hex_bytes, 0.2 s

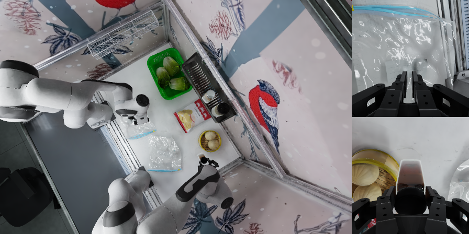R 188 998 -210, -14 92 38, -92 2 -38, 42. L -288 1037 86, -35 91 -20, -87 -40 -27, 8. Camera 1177, 0 100 9, 100 0 0

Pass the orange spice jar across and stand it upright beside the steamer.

83F7F483082E832855FB47D087C8827B77B4810FF4
